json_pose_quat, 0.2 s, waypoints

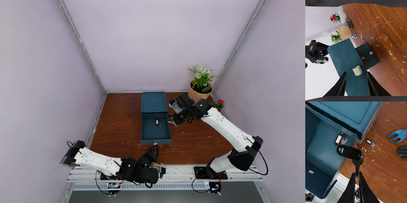R 257 -79 247, 28 28 -92, 53 -85 -10, 7. L 102 55 184, 82 -46 -35, -10 47 -87, 46. Camera -115 65 867, 65 0 -76, 0 -100 -1
{"right": {"position": [0.257, -0.079, 0.247], "rotation": [0.102, -0.944, -0.259, -0.178], "gripper": 0.007}, "left": {"position": [0.102, 0.055, 0.184], "rotation": [0.374, -0.276, 0.773, -0.432], "gripper": 0.046}}

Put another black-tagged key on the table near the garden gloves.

{"right": {"position": [0.288, -0.133, 0.232], "rotation": [0.099, -0.907, -0.337, -0.233], "gripper": 0.003}, "left": {"rotation": [0.373, -0.277, 0.773, -0.432], "gripper": 0.047}}
